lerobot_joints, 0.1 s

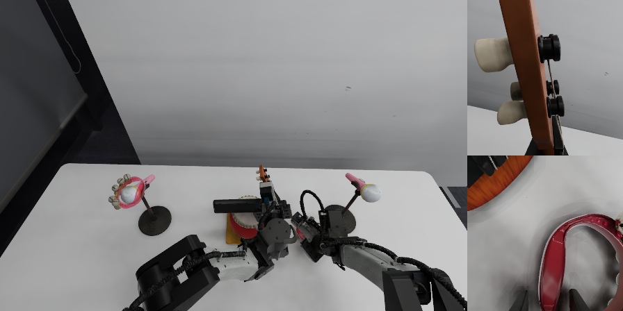R joints 5 85 33 -11 -7 -37, 301 -204 18, 44 16 -89, 64 -75 18, 34. L joints -57 107 55 58 -59 -11, 368 -56 237, 100 3 5, 1 -96 28, 10. Camera -50 38 840, 67 2 -74, 3 -100 0
{"right_j1.pos": 4.6, "right_j2.pos": 84.9, "right_j3.pos": 32.7, "right_j4.pos": -10.9, "right_j5.pos": -6.9, "right_j6.pos": -36.5, "right_grip.pos": 36, "left_j1.pos": -56.9, "left_j2.pos": 107.5, "left_j3.pos": 54.7, "left_j4.pos": 58.4, "left_j5.pos": -58.6, "left_j6.pos": -11.5, "left_grip.pos": 11}

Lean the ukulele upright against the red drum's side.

{"right_j1.pos": 4.7, "right_j2.pos": 84.9, "right_j3.pos": 32.9, "right_j4.pos": -11.3, "right_j5.pos": -7.0, "right_j6.pos": -36.3, "right_grip.pos": 0, "left_j1.pos": -56.9, "left_j2.pos": 107.5, "left_j3.pos": 54.7, "left_j4.pos": 58.4, "left_j5.pos": -58.6, "left_j6.pos": -11.5, "left_grip.pos": 52}
